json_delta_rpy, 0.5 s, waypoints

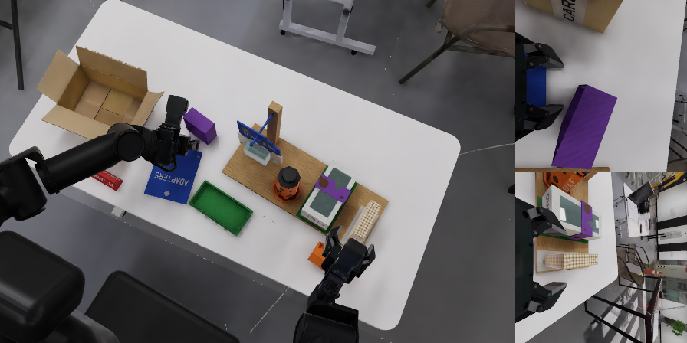R 497 -419 122, 85 -5 -53, -6 -100 0, 81. L 537 126 13, 41 11 -91, 25 -97 0, 65. Camera 188 -314 1340, 27 15 -95, 49 -87 0

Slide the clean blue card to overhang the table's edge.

{"right": {"position": {"x": -17.9, "y": 66.1, "z": 1.2}, "rotation": {"roll": -0.2, "pitch": -4.4, "yaw": 0.4}}, "left": {"position": {"x": -27.2, "y": -4.9, "z": -2.2}, "rotation": {"roll": 0.0, "pitch": 0.1, "yaw": -0.1}}}
